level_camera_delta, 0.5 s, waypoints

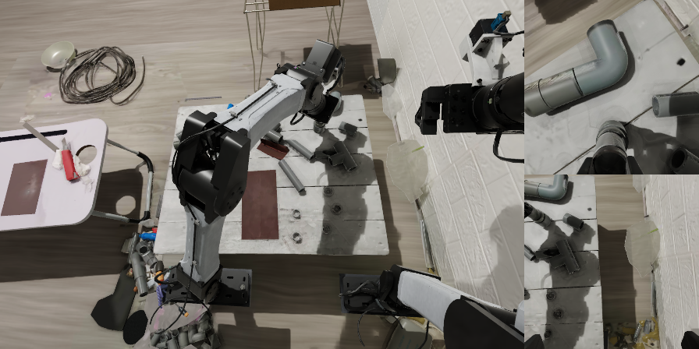R 267 395 260, 1 89 45, 100 1 -5, 95. L 90 606 448, 27 88 39, 82 0 -57, 24. Camera 700, -10 91 40, 99 11 0

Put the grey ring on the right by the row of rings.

R500500500 L500488500500500500516
